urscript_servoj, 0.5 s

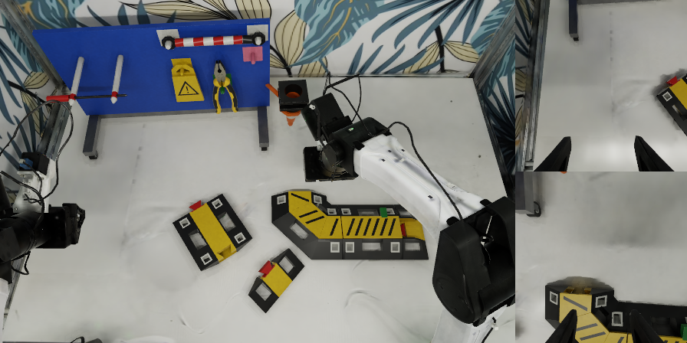R joints 27 110 88 -49 7 22, 399 -122 111, 33 4 -94, 7 -100 -2, 48. L joints 19 57 58 -57 12 16, 252 357 218, 57 -1 -82, -1 -100 0, 58. Camera -10 -2 861, 48 2 -88, 1 -100 -2
servoj([0.4684, 1.9128, 1.5322, -0.8526, 0.1303, 0.3913]) # right
rq_move(119) # right
servoj([0.3330, 0.9976, 1.0164, -0.9957, 0.2089, 0.2744]) # left
rq_move(93) # left

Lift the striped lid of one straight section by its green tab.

servoj([0.1290, 2.1004, 1.7413, -1.4394, -0.0110, 0.1048]) # right
rq_move(177) # right
rq_move(91) # left
